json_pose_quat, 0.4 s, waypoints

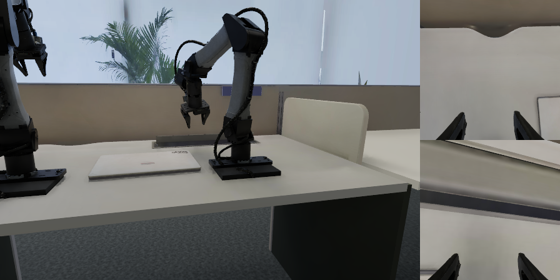R 286 -214 107, 39 -11 -91, 15 -97 18, 63. L 250 345 303, 49 -1 -87, -1 -100 0, 52. Camera -734 -39 252, 95 -22 -20, -22 -97 0
{"right": {"position": [0.286, -0.214, 0.107], "rotation": [0.073, 0.974, 0.090, 0.195], "gripper": 0.063}, "left": {"position": [0.250, 0.345, 0.303], "rotation": [0.003, 0.968, -0.002, 0.251], "gripper": 0.052}}

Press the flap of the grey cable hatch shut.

{"right": {"position": [0.379, -0.220, 0.060], "rotation": [0.001, 0.976, -0.002, 0.216]}, "left": {"position": [0.249, 0.345, 0.303]}}
